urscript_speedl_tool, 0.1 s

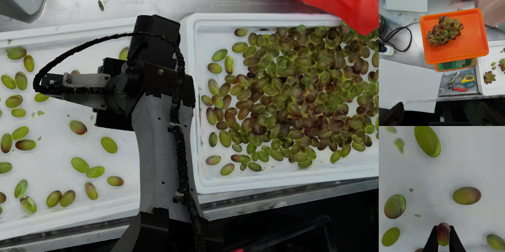R 281 1017 24, -1 100 -2, 14 2 99, 15. L -300 668 -114, -1 88 47, 100 -2 4, 93. Camera 1054, 39 92 -2, 92 -39 0

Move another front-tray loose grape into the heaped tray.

speedl(in_tool([-0.003, 0.001, -0.004, -0.02, 0.02, 0.00]), a=5) # right
rq_move(215) # right
speedl(in_tool([0.000, 0.000, 0.000, 0.00, 0.00, 0.00]), a=5) # left
rq_move(0) # left
